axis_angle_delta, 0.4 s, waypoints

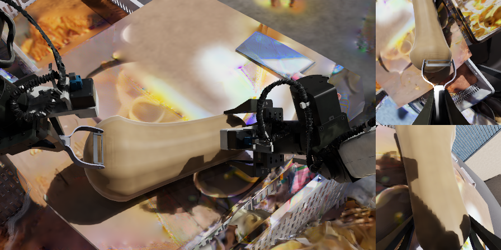R 470 -10 39, 40 83 -38, 79 -11 60, 86. L 393 245 207, 10 -26 -96, -99 -5 -9, 17. Camera 17 2 702, 60 8 -80, -6 -99 -15

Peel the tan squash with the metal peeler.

right position: 1.1 0.3 0.2; rotation: 0.12 0.98 0.14 14.1; gripper: 4.6
left position: 1.7 -4.5 3.5; rotation: -0.50 -0.85 -0.16 9.0; gripper: 0.0
